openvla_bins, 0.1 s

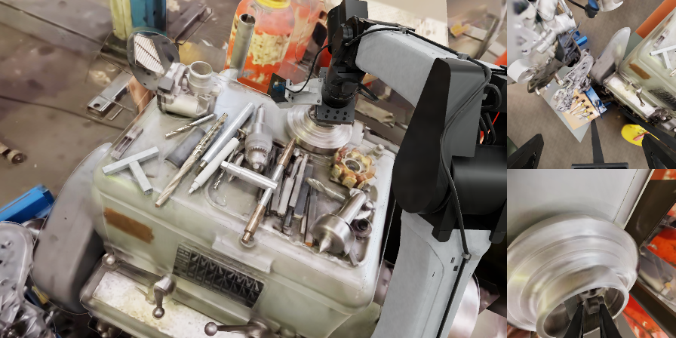R 149 -111 717, 3 25 97, 11 -96 25, 17. L -368 22 220, -27 13 95, 95 -15 29, 94. Camera 558, 18 -57 -80

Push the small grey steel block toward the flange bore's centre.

129 126 123 128 128 128 44 128 128 128 128 128 128 255
